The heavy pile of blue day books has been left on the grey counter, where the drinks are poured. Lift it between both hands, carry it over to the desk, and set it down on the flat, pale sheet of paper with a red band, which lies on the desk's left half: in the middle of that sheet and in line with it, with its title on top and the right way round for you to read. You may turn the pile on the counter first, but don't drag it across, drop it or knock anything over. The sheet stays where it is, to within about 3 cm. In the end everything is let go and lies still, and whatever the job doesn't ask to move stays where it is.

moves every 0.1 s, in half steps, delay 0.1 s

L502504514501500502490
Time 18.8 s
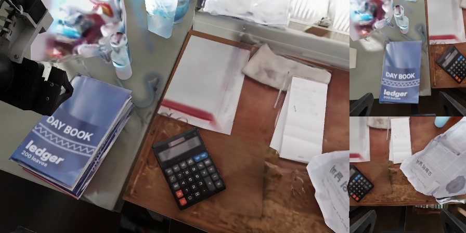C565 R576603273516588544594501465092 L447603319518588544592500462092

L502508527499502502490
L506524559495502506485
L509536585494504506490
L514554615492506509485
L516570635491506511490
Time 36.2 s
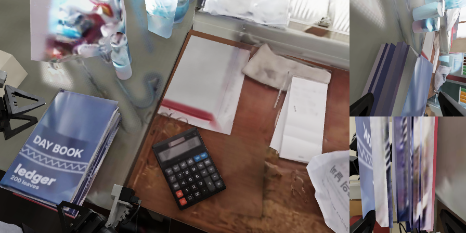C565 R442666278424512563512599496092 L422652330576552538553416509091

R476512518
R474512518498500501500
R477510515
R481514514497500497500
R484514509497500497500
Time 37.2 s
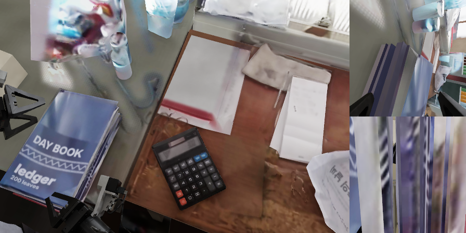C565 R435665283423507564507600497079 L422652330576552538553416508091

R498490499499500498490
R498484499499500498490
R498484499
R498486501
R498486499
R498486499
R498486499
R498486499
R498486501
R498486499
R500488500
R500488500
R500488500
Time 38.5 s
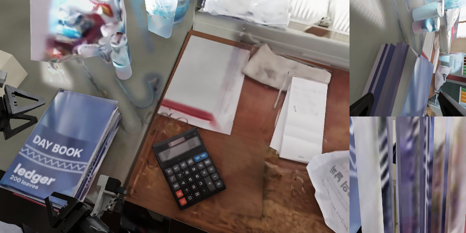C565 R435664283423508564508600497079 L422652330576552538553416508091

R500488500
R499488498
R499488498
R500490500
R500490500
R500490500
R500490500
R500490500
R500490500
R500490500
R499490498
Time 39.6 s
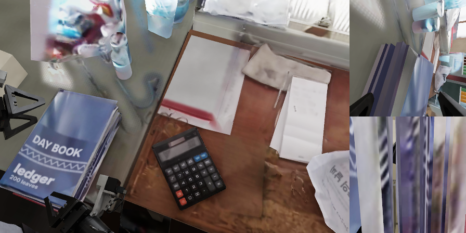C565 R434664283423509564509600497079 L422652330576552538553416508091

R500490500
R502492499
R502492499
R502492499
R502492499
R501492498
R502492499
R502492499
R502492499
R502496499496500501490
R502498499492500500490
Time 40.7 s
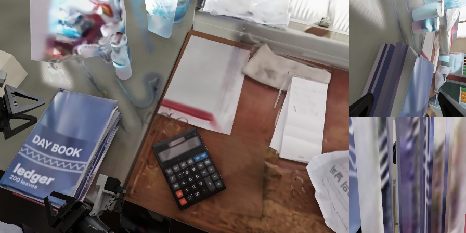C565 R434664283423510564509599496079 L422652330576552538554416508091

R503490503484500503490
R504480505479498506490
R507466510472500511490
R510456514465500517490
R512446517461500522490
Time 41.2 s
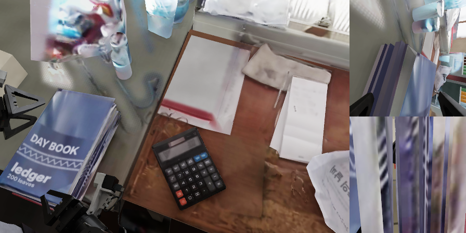C565 R434661284424516563513599492079 L422652330576552538554416508091

R513442521460502527490
R511444522464502526490
R510446524466504525490
R506454525474504523490
R503460524480506523490
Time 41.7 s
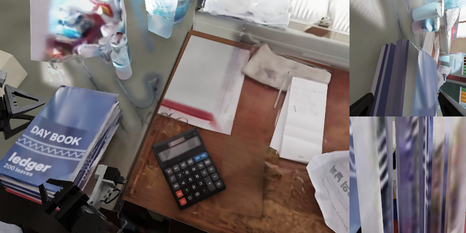C565 R436652285422520559508597477079 L422652330576552538554416508091

R501468523485506519490
R500472521487506519490
R500474521487506519490
R500474521487506519490
R500474521489506518490
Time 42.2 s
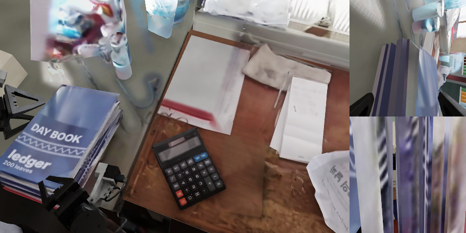C565 R436651286422520559506597475079 L422652330576552538554416508091

R500474521489506518490
R500474521489506518490
R500474521489506518490
R500474521489506518490
R500476519488504516490
R501480516490504514490
R500486515493502511490
R500490513496502507490
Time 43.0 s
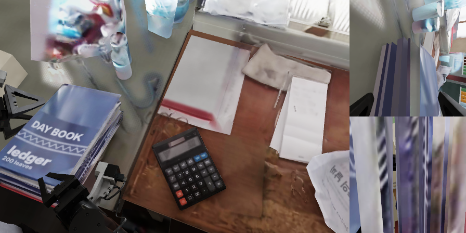C565 R436649287422519560501596471079 L422652330576552538554416508091

R499492511498502507490
R499492511498502507490
R499494511498502507490
R499494511498502507490
R499494511498502507490
R499494511498502507490
R499492511498502507490
R499494511497502505490
R501494510
R501496510
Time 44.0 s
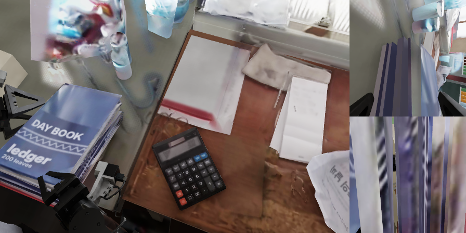C565 R436648287422519560499595470079 L422652330576552538554416508091

R501498510
R500498508
R502498508
R502498508
R502498508
R502498508
R502498508
R502498508
R502498508
R502498508
R502500508
R502500506
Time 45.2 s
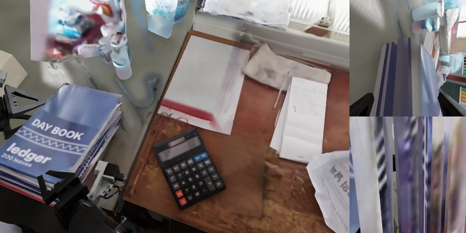C565 R436648287422518559499595469079 L422652330576552538554416508091

R502500506 L501504489498498488500
R502500506 L500508479497494476500
R502500506 L503522476495492470500
R502500506 L511538476488492466500
R502500506 L520548477482494462500
R502500506 L523548478479492460500
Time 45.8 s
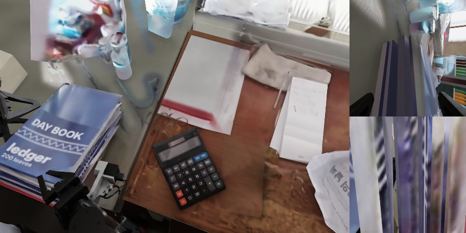C565 R436647287422518559498595469079 L421653328579544543545411509091

R502500506 L523536478479492460500
R502500506 L523526480479490460500
R502500506 L526518484479492460500
R502500506 L529514485478492461500
R502500506 L529508485478492461500
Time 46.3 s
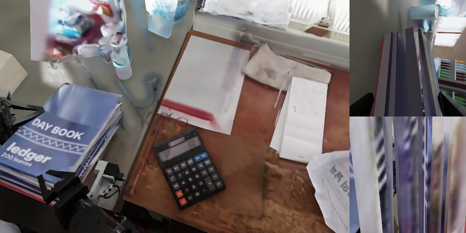C565 R436647287422518559498595469079 L423657326584532544528405516091

R502502506 L529504485478492461500
R501502504 L528502487477494465500
R501502504 L526500488477494467500
R501502504 L520502490480498477500
R501502504 L516506491481500481500
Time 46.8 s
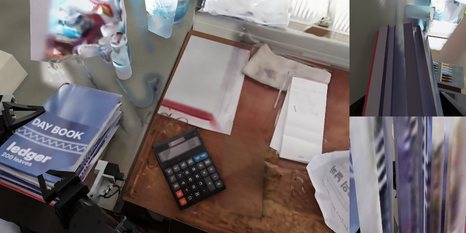C565 R436647288422518559498595468079 L426656325585523547515403521091

R501502504 L514508491482500482476
R501502504 L514508491482500482476
R501504502 L516502491485500484486
R501504502 L516498491487502485490
R501504502 L516498491487502485490
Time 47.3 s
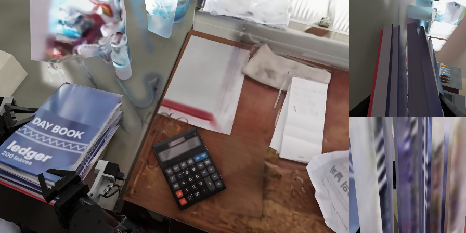C565 R436647288421518559497595468079 L425657325585523547513404523079

R501504502 L516498491487500485490
R501504502 L514498491487500485490
R501504502 L514498491487500485490
R501504502 L516498491487502485490
R501504502 L516498491487502485490
R501504502 L516498491487502485490
R501504502 L514498491487500485490
R501504502 L516498491487500485490
R501504502 L516498491487502485490
R501504502 L516498491487502485490
R501500502 L514494491488500487490
R502496501504500499490 L513490494491500490490
R502486501 L513480494491502492490
R504476501504502501490 L511468496494502495490
R504464501505502503490 L511456496497502497490
R506454500507502504490 L511442496498502501490
R508446498508504506490 L514434498501502502490
R510442499512504505490 L516426499
R511446501515504502490 L517424501508502498490
R511450501519504500490 L518426505511502496490
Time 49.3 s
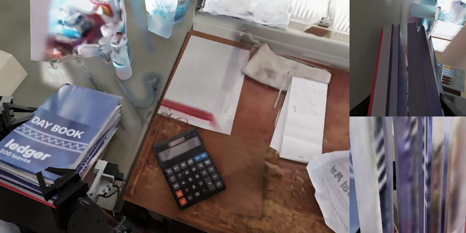C565 R436644287421517559493593463079 L425655324585528544517406528079

R509456503520504498490 L516430505513502494490
R507460504520504498490 L515434508513500494490
R507460504520504498490 L515434508513500494490
R507460504520504498490 L515434508515500493490
R507462504520504498490 L515434508515500493490
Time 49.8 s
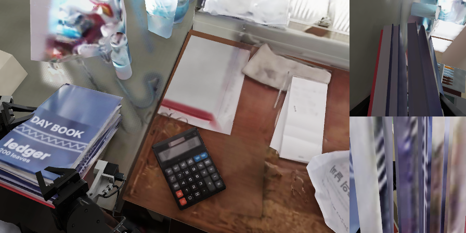C565 R436643287421518559493592462079 L425655323585529544517406529079

R507462504522504497490 L515434508515500493490
R507462504522504497490 L515434508515500493490
R507462504522504497490 L515434508515500493490
R507462504522504497490 L515434508515500493490
R507462504522504497490 L515434508515500493490
R507464504520504498490 L515438508515500493490
R506474505520504496490 L514450506512500492490
R505486503515502495490 L511466503510498491490
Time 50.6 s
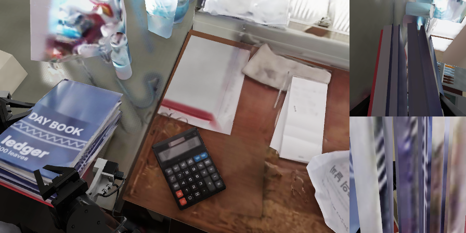C565 R437639287421515560491593465079 L426650324585529544519405526079

R502494501513502496490 L509478501506498492490
R502494501513502496490 L509480501506498492490
R502494501513502496490 L509480501506498492490
R502494501513502496490 L509480501506498492490
R502494501513502496490 L507480502506498492490
R502494501511502496490 L509480501506498492490
R502494501511502496490 L508482500504498493490
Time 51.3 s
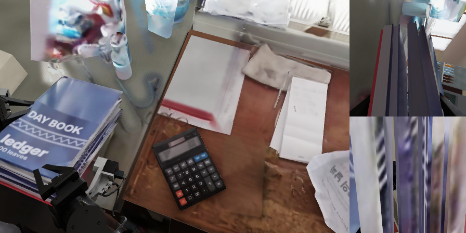C565 R437638288422514560492594467079 L426649324585528544519405525079

R502494501510500497490 L508482500504498493490
R502494499510500497490 L508484500504498493490
R502494499510500497490 L508484500502498493490
R502496499508500498490 L508484500502500493490
R500494500508500498490 L508484500502500493490
R502496499508500498490 L508484498502500493490
R500496500508500498490 L508484498502500493490
R500496500508500498490 L508486498502500493490
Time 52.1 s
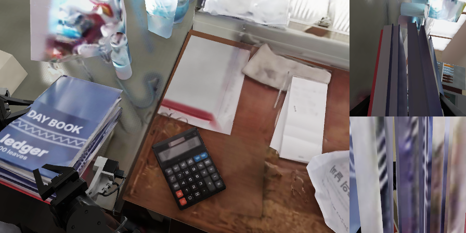C565 R437638288422514561492594468079 L426648325585527545518405524079

R500496500508500498490 L508486498502500493490
R500496500506500498490 L508488498500500494490
R500496500506500498490 L508488498500500494490
R500498500506500498490 L508488498500500494490
R500496500506500498490 L508488498500500494490
R500496500506500498490 L508488498500500494490
R500496500506500498490 L508488498500500494490
R500496500506500498490 L508488498500500494490
R500496500506500498490 L508488498500500494490
R500496500506500498490 L508488498500500494490
R506494498506500498490 L512484498500500494490
R510490499506500498490 L516482497500500494490
R524482497506500498490 L530472497500500494490
R537474497506500498490 L542466495500498494490
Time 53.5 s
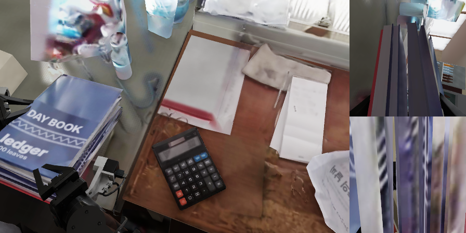C565 R437637288422514561492595468079 L427647325585527545518404523079

R557472495506500498490 L561464494500498492490
R566474498505498496490 L572468495500496492490
R581478504505498496490 L584474501499496490490
R591480510505498496490 L595474509499496490490
R606484518505498496490 L610478518499496490490
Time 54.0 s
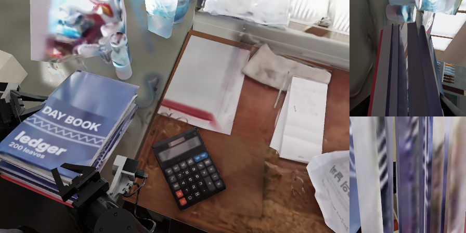C565 R450631286422513561491594468079 L439641323584529545520405524079

R615486526507500496490 L620478530501498491490
R620490536510500497490 L629478544505498490490
R626490543515500495490 L637472556511498488490
R627486553522500495490 L643460569519498488490
R626478557528502496490 L646444579529500485490
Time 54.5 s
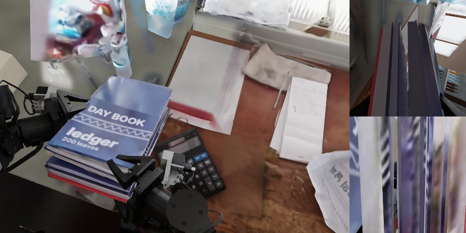C565 R474632290420517557489590458078 L460646324581538544522410537079

R622470565534502494490 L646430593537500484490
R620470572536504493490 L647428603538502482490
R614468586538502493490 L640426616540500481490
R603458598542500493490 L627412628547498482490
R595446613549498489490 L615396644552496478490
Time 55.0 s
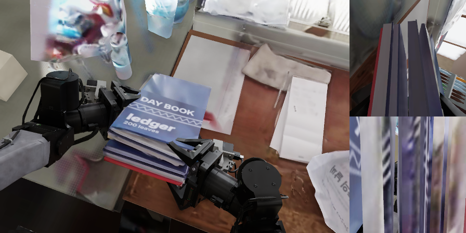C565 R499635299420517557484586452078 L484651333580545540527414543079

R595448617547498490490 L614400647550494478490
R588448622546496488490 L609402651551496476490
R582448623546496488490 L603404652551496474490
R568452619545496488490 L591410648549496475490
R560454613543496489490 L583416642549496475490
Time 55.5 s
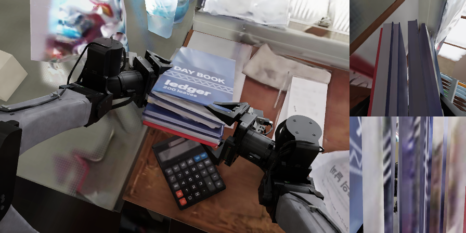C565 R516636320419514558483587454078 L501650353578546542528414541079

R548466602541496490490 L571430629547498475490
R541474592538496488490 L564442619544498474490
R532484578538498488490 L555452604542498474490
R525492568536498489490 L549462592540498475490
R518498553533498490490 L542472575539498478490
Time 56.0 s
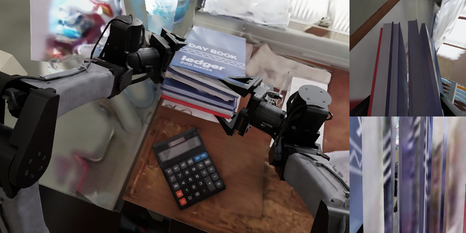C565 R524638335419512558483589458078 L509651369579543544528412538079

R513506542531498493490 L535480565535498479490
R510504533529498493490 L530482551533498479490
R508504525527498492490 L526484544531498480490
R505500522523498493490 L525484540529496479490
R504496520521498494490 L524482537527496479490
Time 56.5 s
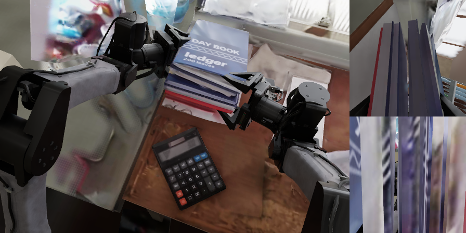C565 R526641339419510558485591463078 L511652374580540545527410533079

R504496520521498494490 L522482537525496480490
R504494520521498494490 L522482537526496482490
R504494520521498494490 L522480537526496482490
R504494520521498494490 L521480535526496482490
R504494520521498494490 L522480537526496482490
R504494520521498494490 L522480537526496482490
R504494520521498494490 L522480537526496482490
R504494520521498494490 L522480537526496482490
R504494520521498494490 L522480537526496482490
R503494518519498494490 L521480535526496482490
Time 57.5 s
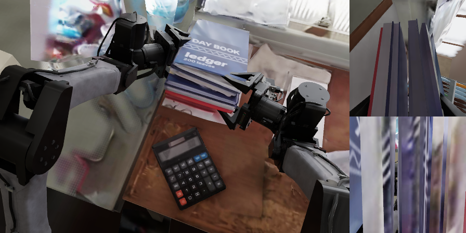C565 R526642340419510558485592464078 L512653375580539545526409532079

R500490515518498497490 L518476530524496482490
R497484511516498497490 L514472525521494485490
R497480509515498500490 L511470522521494485490
R497480509515498500490 L509470522521494485490
R497480509515498500490 L509470522519494486490
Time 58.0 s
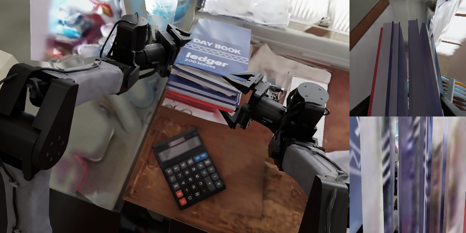C565 R527643341420510559487593466078 L513654376581537546525408530079

R497480509515498500490 L511470522519494486490
R496480507515498500490 L511470522519494486490
R496480507515498500490 L511470522519494486490
R496480507515498500490 L511470522519494486490
R496480507513498500490 L511470522519494486490
R496478507513496500490 L508470520519494486490
R496478507513496500490 L508468520519494486490
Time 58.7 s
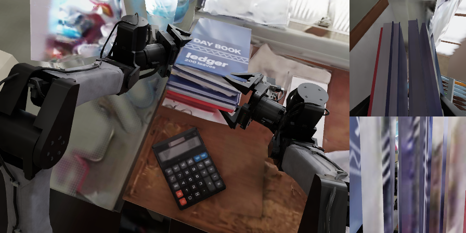C565 R527643341420510559487593467078 L513654376581536546524408529079

R496476507513496500490 L508468520519494488490
R495482506513496500490 L508474519519494486490
R493490504513496500490 L507480517517494486490
R491500497511496501490 L503492510517494488490
R488510489511496501490 L501504502517494488490
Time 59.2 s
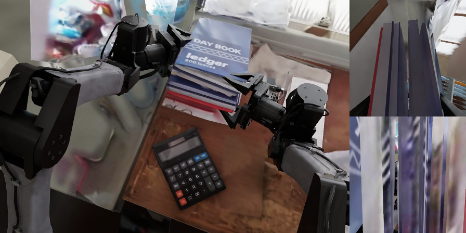C565 R527644341420509559487594467078 L513654376581535546524407528079

R483514478509496501490 L495508491515494489490
R478518469509498501490 L492514481515494489490
R474512462507498502490 L487510472512496490490
R470506457503496503490 L484506467508496491490
R468498456499494504490 L481502466505496494490
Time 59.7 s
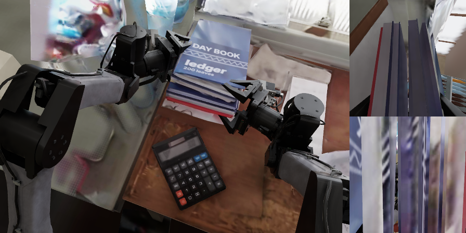C565 R527647338421508561489596473078 L513656374582530549521405524079

R467492454495492506490 L480498462503496495490
R468488457494492508490 L481496466
R469484459492492509490 L482494470
R471482467492494509490 L485494477
R472482471492494509490 L486494481
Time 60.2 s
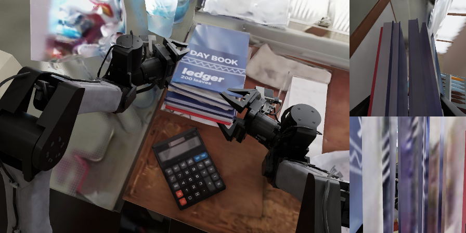C565 R526649335421507561490596476078 L511657371582528549519404521079

R473482475492494509490 L486494483
R473482475492492509490 L487494485
R473482475492492509490 L487494485
R473482475492492509490 L487492485
R471482475492492509490 L487494485
R473482475492492509490 L487494485
R473482475492492509490 L489492485
R473482475492492509490 L487494485
R473482475492492509490 L487494485
R473482475492492509490 L487492485
R474482477492492507490 L487492485
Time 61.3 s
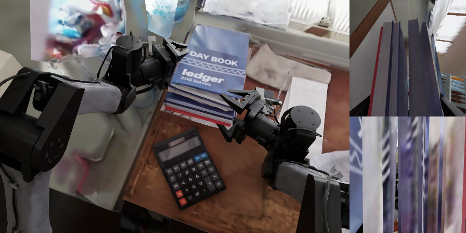C565 R526649334422507562490596476078 L511657370583528549519404521079

R480484481492492507490 L488494487
R483486484494492506490 L487494491
R483486486494490508490 L487494491501494498490
R483486486494490508490 L487492491501494498490
R483486486494490506490 L487492491501494498490
R483486486494490506490 L487492491501494498490
R483486486494490508490 L487492491501494498490
R483488486494490508490 L487492491501494498490
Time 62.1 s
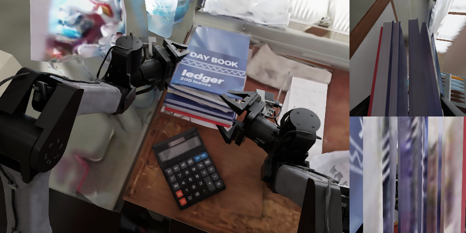C565 R525649333423508563489596475078 L511657369583528548519404522079

R484486488494490506490 L488494495501494498490
R485488492494492506490 L491494499
R488488493494492506490 L496494501
R488488493495494506490 L496494501
R488488493495494506490 L496494501
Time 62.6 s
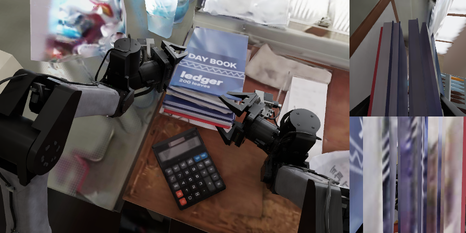C565 R525649332422508562489596474078 L510657368582528549519404523079

R488486493495492506490 L496494501
R488486493495494506490 L496494501
R488486493494494506490 L496494501
R488486493494494506490 L496494501
R488486495494494506490 L497494503
R488486495494494506490 L497494503
R488486495494494506490 L497494503
R488486495494494506490 L497494503
R488486495499494504490 L499486504506498498490
R491484497503494503490 L499480504510498497490
R493478496509496501490 L500468506513498496490
R493470498513496500490 L502454508517500495490
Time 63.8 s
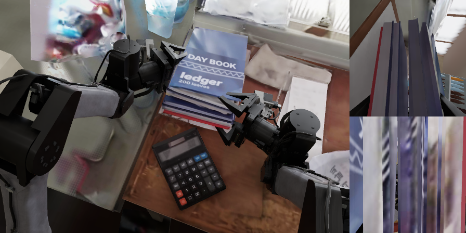C565 R525649332422508562490596475078 L510657368582528550519404523079

R494456500515496500490 L503440510519500494490
R497442503516498497490 L504424511519500494490
R499432509516500497490 L508414519519502494490
R501426516518502497490 L510406526519502494490
R502430529520504496490 L517408541523506493490
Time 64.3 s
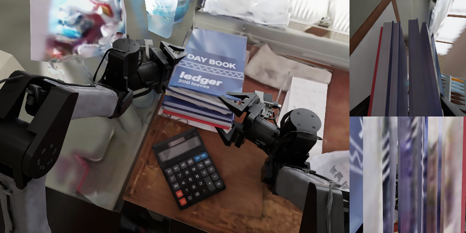C565 R524647332422508561489596473078 L509656367582530549520405525079

R503434539524504495490 L521408554527508492490
R505440549525504494490 L523412562529508491490
R504448553529506491490 L525416568530508489490
R503460551531506491490 L522426566533508486490
R502468547533504490490 L519434563535508485490
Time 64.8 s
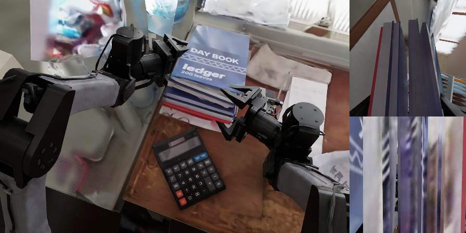C565 R525645335424509564485594469078 L511654370582534545523407528079

R500478542534502489490 L515442554535506485490
R499486536533500490490 L511450549536504487490
R497492530533498490490 L509458543534504488490
R498498528531498491490 L508464541532504488490
R498502528529498491490 L510470539530502489490
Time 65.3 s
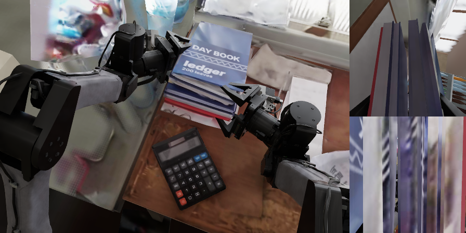C565 R526646337425508566485595472078 L513655373583532545523406525079

R497504526525498492490 L507476538526502490490
R497504526521498494490 L506482534522502491490
R497504524515498495490 L506488532519502492490
R497502524511498496490 L506490532513502494490
R497502524508498498490 L505494530509502495490
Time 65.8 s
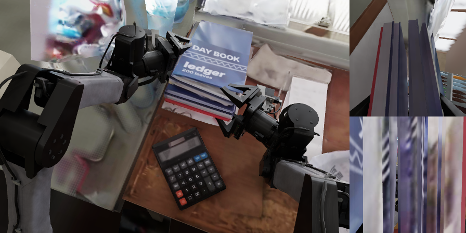C565 R526648337425507566486596474078 L513656374584530546522405522079

R497502524506498498490 L505498530507502496490
R497502524504498499490 L504500528505502496490
R496502522 L504500528505502496490
R496504522 L504500526505502496490
R496504520 L504500526505502496490
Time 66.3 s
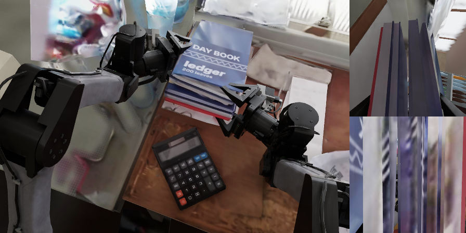C565 R526647338425507566486596474078 L513656374584530546522405523079

R496504520 L504500526507502496490
R496504520 L504500526507502496490
R496504520 L504500526507502496490
R496504520 L504500526507502496490
R495504518 L503500524507502496490
R495504512 L503500518505502496490
R498502507 L501498510
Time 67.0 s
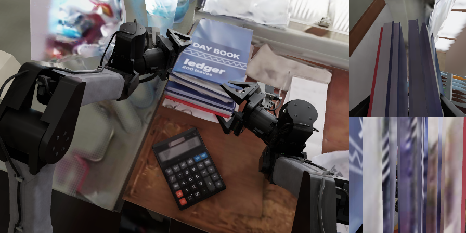C565 R526648340425507566487596475078 L513656376584529545521405522079

R497500505 L503498510
R497500505 L502498508
R499500502 L502498508
R497500503 L502498508
R497500503 L502498508
R497500503 L502498508
L502498508
L502496506
